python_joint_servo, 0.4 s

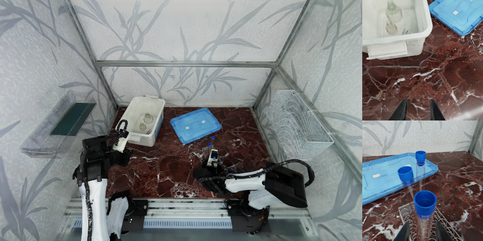R joints 68 81 24 11 73 45, 240 -139 114, 96 -18 -24, -18 -98 1, 29. L joints 14 41 58 -67 23 25, 196 283 252, 67 -24 -70, -34 -94 -1, 26. Camera -144 33 884, 64 0 -77, 0 -100 0
right.servo_j([1.192, 1.414, 0.410, 0.189, 1.272, 0.787])
right.gripper.move(0.029)
left.servo_j([0.250, 0.717, 1.019, -1.165, 0.409, 0.442])
left.gripper.move(0.026)

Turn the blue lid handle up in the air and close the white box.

right.servo_j([1.362, 1.512, 0.647, -0.520, 1.304, 1.406])
right.gripper.move(0.030)
